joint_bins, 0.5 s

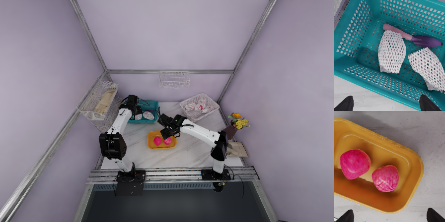R joints 57 109 106 -72 9 28, 244 31 180, 26 12 -96, 46 -89 2, 85. L joints -3 98 90 -50 -14 -19, 430 322 206, 53 20 -82, 35 -94 -1, 80. Camera -127 54 891, 64 -1 -77, -1 -100 0

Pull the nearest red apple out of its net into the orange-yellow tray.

128 128 127 128 128 128 227 128 128 128 128 128 128 213
